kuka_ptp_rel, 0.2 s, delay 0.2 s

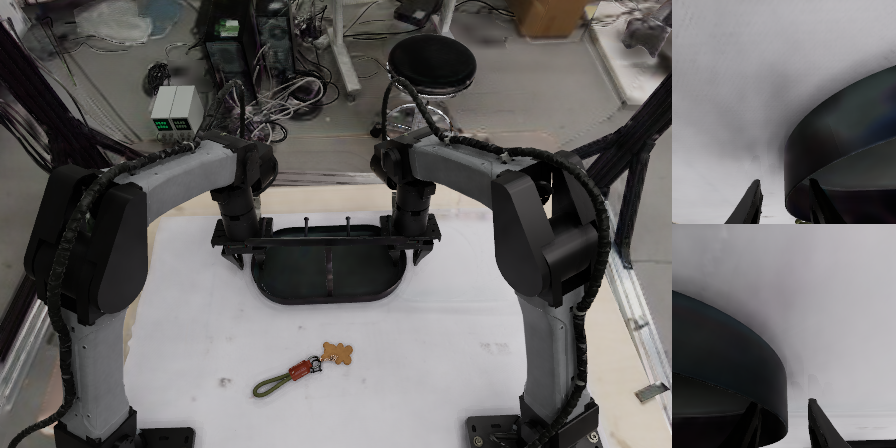R joints 24 126 94 -74 -6 23, 306 -150 27, -31 -2 -95, 1 -100 1, 35. L joints -25 125 93 -73 8 -23, 307 144 29, -29 -1 -96, -1 -100 2, 35. Camera -24 -6 706, 52 -2 -85, -3 -100 0

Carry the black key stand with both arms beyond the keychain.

R: PTP_REL {A1 -1.66, A2 -0.83, A3 4.20, A4 -4.80, A5 0.43, A6 -1.65}
R: GRIP(36.3)
L: PTP_REL {A1 1.71, A2 -1.10, A3 3.97, A4 -4.36, A5 -0.08, A6 1.64}
L: GRIP(35.7)
